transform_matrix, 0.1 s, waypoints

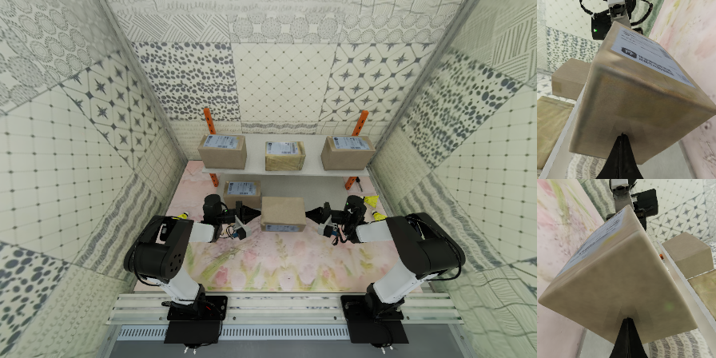R 301 -99 141, 15 98 -8, 48 0 88, 0. L 304 97 147, 16 -98 -8, -35 2 -94, 0. Camera -36 57 783, 63 0 -77, 0 -100 0
right matrix: -0.864 0.479 0.154 0.301 0.175 0.000 0.985 -0.099 0.472 0.878 -0.084 0.141; gripper: 0.000
left matrix: -0.923 -0.350 0.158 0.304 -0.176 0.019 -0.984 0.097 0.342 -0.936 -0.079 0.147; gripper: 0.000

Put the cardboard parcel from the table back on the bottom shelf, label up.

right matrix: -0.885 0.458 0.078 0.297 0.091 0.007 0.996 -0.092 0.456 0.889 -0.048 0.157; gripper: 0.001
left matrix: -0.952 -0.296 0.084 0.300 -0.092 0.013 -0.996 0.090 0.294 -0.955 -0.039 0.161
